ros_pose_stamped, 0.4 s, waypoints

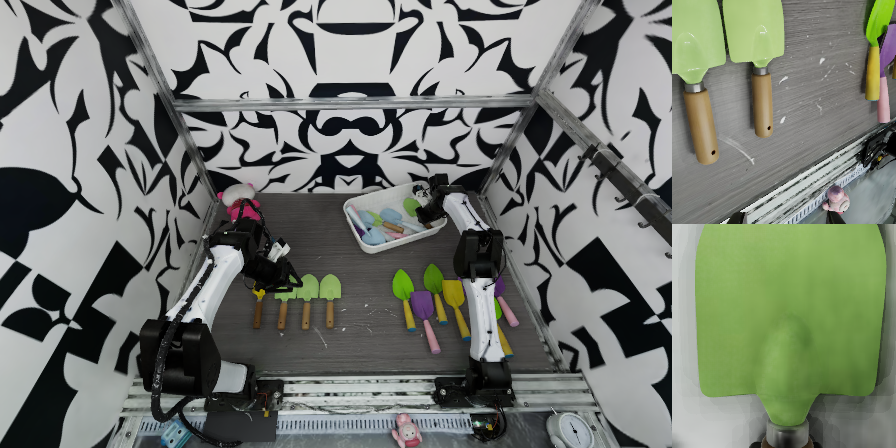R 594 -288 19, 35 7 -93, 38 -92 8, 22. L 236 177 172, -1 -63 -77, 0 -77 63, 38. Camera -120 64 884, 63 -1 -78, -1 -100 0
right_pose: {position: {x: 0.5939, y: -0.2876, z: 0.0192}, orientation: {x: 0.963, y: 0.197, z: 0.184, w: 0.002}}
right_gripper: {position: 0.0216}
left_pose: {position: {x: 0.2364, y: 0.1766, z: 0.1719}, orientation: {x: 0.942, y: 0.000, z: -0.008, w: 0.336}}
left_gripper: {position: 0.0377}

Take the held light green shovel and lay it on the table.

right_pose: {position: {x: 0.5987, y: -0.2893, z: 0.0613}, orientation: {x: 0.958, y: 0.193, z: 0.212, w: 0.011}}
right_gripper: {position: 0.0000}
left_pose: {position: {x: 0.2364, y: 0.1766, z: 0.1717}, orientation: {x: 0.942, y: 0.000, z: -0.009, w: 0.336}}
left_gripper: {position: 0.0380}
